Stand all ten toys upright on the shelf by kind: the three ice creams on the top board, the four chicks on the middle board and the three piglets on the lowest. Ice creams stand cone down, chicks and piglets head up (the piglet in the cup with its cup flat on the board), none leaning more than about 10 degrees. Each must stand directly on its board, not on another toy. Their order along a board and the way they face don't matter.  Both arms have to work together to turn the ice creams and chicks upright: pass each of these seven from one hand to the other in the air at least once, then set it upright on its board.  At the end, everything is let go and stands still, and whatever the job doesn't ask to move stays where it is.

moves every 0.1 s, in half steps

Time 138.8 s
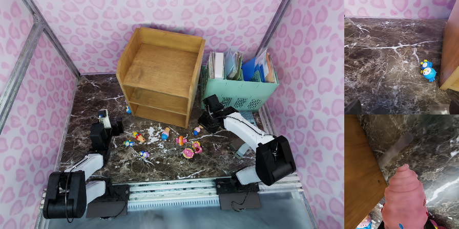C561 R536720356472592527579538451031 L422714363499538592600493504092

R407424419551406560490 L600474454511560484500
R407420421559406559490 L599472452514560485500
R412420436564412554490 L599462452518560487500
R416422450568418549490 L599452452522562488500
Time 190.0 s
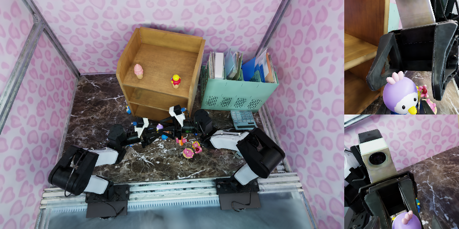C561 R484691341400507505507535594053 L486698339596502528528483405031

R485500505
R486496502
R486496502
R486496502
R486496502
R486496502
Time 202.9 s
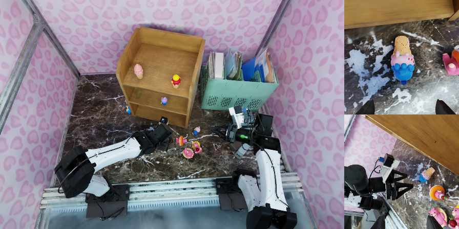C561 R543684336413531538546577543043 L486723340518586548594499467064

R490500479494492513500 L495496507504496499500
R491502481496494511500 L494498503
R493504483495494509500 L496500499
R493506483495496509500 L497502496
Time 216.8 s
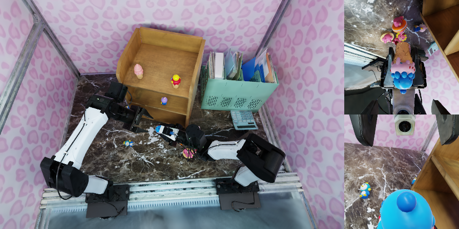C561 R482700341410518541534467588034 L474684340570572500533468589055

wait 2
R508500501491510495490 L491488497521506482500
R514500502484518489490 L483476495540512462500
R530484499479530483490 L450476472564510448500
R540466495478536481490 L429470452583506439500
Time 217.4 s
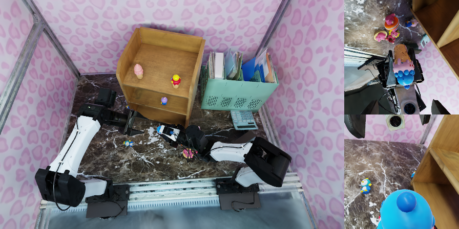C561 R484699340414524545538471588034 L467684338580559511525451583055

R546448498479544483490 L416478440592494447500
R555442502478550481490 L418484439596486455500
R558442508476560478490 L437490454580484472500
R563442513473568476490 L454496468564484483500
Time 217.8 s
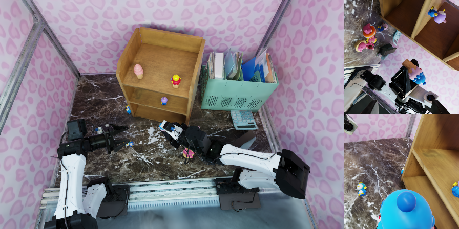C561 R488686338425531559554476581034 L452684329584532543501419559055

R548424532473582484490 L479498483535494494500
R539410550473594495490 L494506491513498496500
R524406567478600504490 L503504495
R519414572485600509490 L507506495500502498500
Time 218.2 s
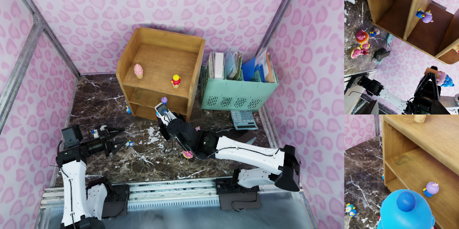C561 R486667345451538579581486557034 L449683328583527548498414551055

R521426571496596511490 L507506495
R522426569504592511490 L505506495
R520426570512584512490 L505508495
R518424570517576513490 L505508495
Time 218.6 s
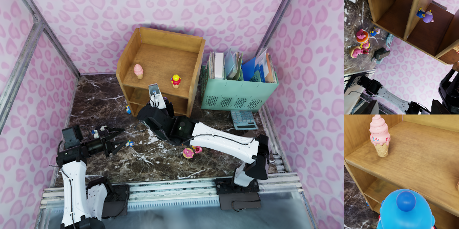C561 R481655357482534592598496520034 L449684328583527548497415552055

R506442568514550510490 L504506497
R491460566512528508490
R501488575508514501490
R502504581506506497490
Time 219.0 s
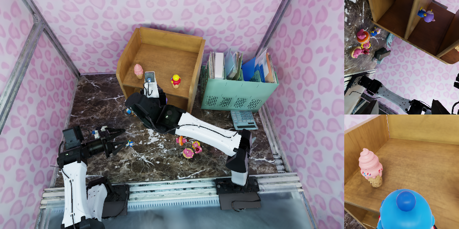C561 R478651368494530595600502506034 L450684328584527548498414551055

R503510585505502495490
R499514587503500495490
R497528578503500493490
R495538566501500492490
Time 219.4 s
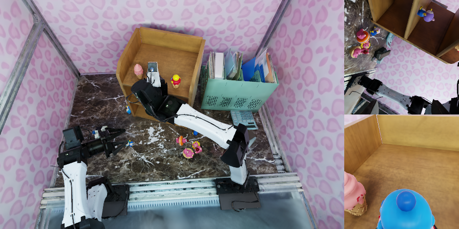C561 R480654382496529596600501504034 L450684328584526548498414551055

R500522535504500497490
R503508508504502501490
R503506495
R507502495
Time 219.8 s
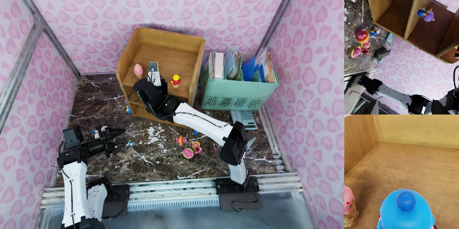C561 R479658386496527596600502503034 L450684328584526548498414551055

R511504492499502496490
R513508492496502490490
R511508492496502489490
R511508492496502489490
R513508492496502489490
R513508492496502489490
R511508492496502489490
R511508492496502490490
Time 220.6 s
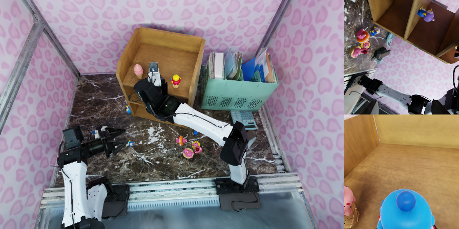C561 R480658386496527596600504503034 L450684328584526548497414551055

R511508492496502490490
R509508494497502492490
R508508497497502494490
R504508497
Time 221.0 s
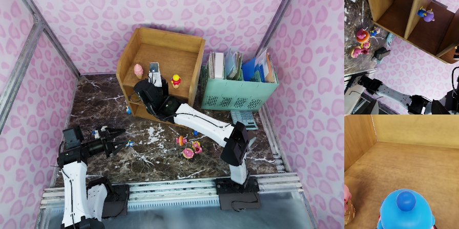C561 R481658385498527596600501502034 L450684328584526548497414551055

R502506500
R500506500
R498506500
R498506500
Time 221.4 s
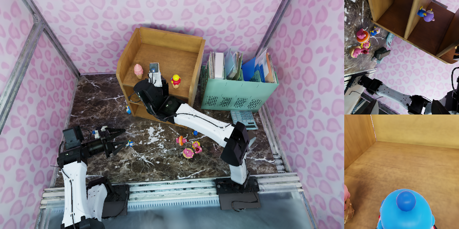C561 R481658384498528596600500502034 L450684328584526548497414551055

R498506500
R498506502
R498504500
R498504500
R498504500
R498504502
R498504502500500500515 L496524501475492508500
R496504501500500500515 L492548503451484519500
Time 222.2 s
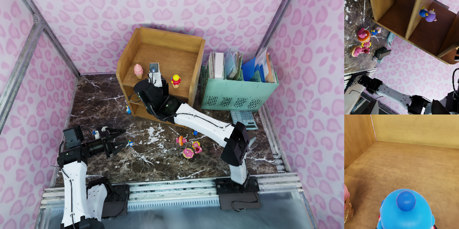C561 R481659384499529596600499502041 L450686327584529547498417556055

R498504500500500498514 L483572507425476538500
R494494501 L473580511416470553500
R499490494 L464580514417468571500
R502484486503502506500 L456584516421466583500
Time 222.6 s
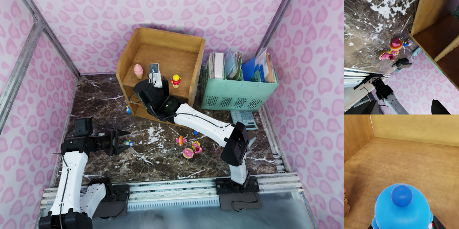C561 R482659384499529596600498502048 L451697328571563531511446583056

R504480475503504506500 L451582521433466595500
R508476464503504504500 L446580526447466603500
R511464445 L446574540470468609500
R516452432503504504500 L449562556491468611500
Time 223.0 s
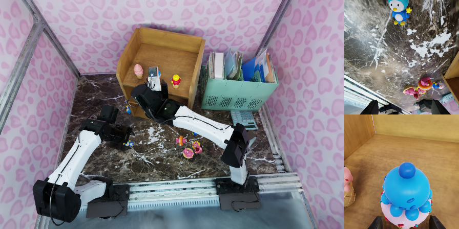C561 R481660379500530595600497501048 L451710331533594511525480595056

R523440411505504503500 L452564553510474612500
R529430399505506507500 L456566548522480612500
R523442390497496509500 L462556539531488596500
R519456389490488510500 L467542534534494579500
